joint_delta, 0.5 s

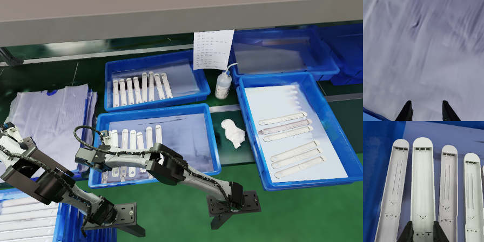R joints 72 149 129 -53 38 59, 273 247 51, 65 3 -76, 10 -99 5, 25. L joints 55 95 75 -44 14 25, 258 555 165, 43 21 -88, 46 -89 1, 36. Camera -170 -40 939, 54 -4 -84, -10 -100 -2

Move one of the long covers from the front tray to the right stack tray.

R500487519488498501489 L500500500500500500499
